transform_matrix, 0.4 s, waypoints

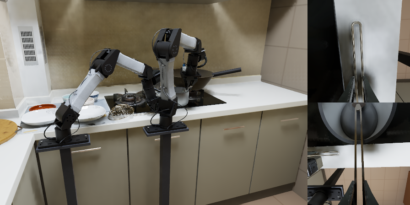R 179 -431 143, 19 1 -98, -3 -100 -2, 17. L 209 -246 17, 0 -28 -96, -100 3 -1, 16. Camera -940 131 467, 90 -29 -32, -30 -95 0
right matrix: 0.980 -0.034 0.194 0.179 -0.036 -0.999 0.010 -0.431 0.194 -0.016 -0.981 0.143; gripper: 0.017
left matrix: -0.034 -0.999 0.002 0.209 -0.959 0.032 -0.281 -0.246 0.281 -0.012 -0.960 0.017; gripper: 0.016

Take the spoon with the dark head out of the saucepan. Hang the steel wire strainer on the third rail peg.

right matrix: 0.980 -0.034 0.194 0.179 -0.036 -0.999 0.009 -0.431 0.193 -0.016 -0.981 0.143; gripper: 0.000
left matrix: -0.020 -1.000 -0.011 0.206 -0.967 0.022 -0.252 -0.239 0.252 0.006 -0.968 0.008; gripper: 0.028
